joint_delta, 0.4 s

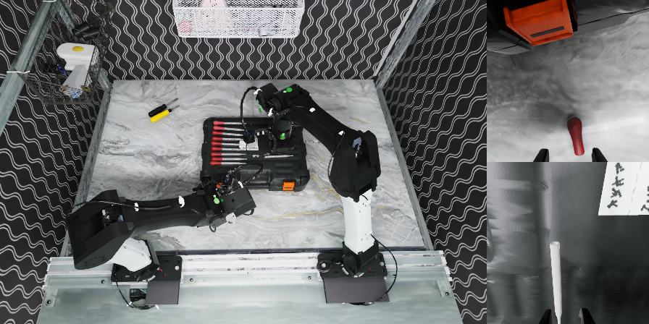R joints 31 122 110 -79 2 -60, 352 -99 118, 0 -3 -100, 100 2 0, 19. L joints -66 83 46 -43 -20 -50, 160 91 65, 38 0 -92, -22 -97 -10, 28. Camera -148 40 944, 48 -2 -88, -2 -100 2

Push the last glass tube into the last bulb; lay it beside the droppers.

R483465478489486471501 L500500500500500500501
